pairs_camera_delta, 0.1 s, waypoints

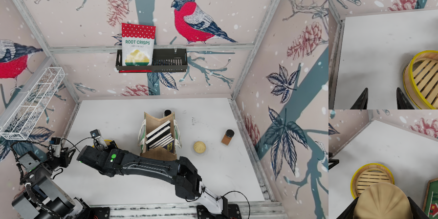R -277 176 767, -37 -17 92, 87 -40 28, 63. L -492 212 863, 20 -32 93, 98 14 -16, 39. Camera 912, -1 -64 -77

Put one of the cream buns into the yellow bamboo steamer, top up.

R: position x=-35 y=+12 z=+31 rotation rx=+1.3 ry=+0.8 rz=+3.5 grip=-6 | L: position x=+0 y=+1 z=+0 rotation rx=+0.3 ry=+0.1 rz=+0.2 grip=+1
